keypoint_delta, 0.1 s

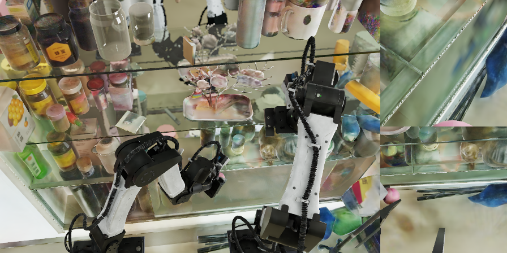R 244 654 523, -5 88 48, 100 2 6, 94. L 97 994 565, 61 59 53, 67 -3 -74, 43. Camera 1058, 0 78 62, 100 1 0

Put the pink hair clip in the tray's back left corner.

L460440483516472499539474491
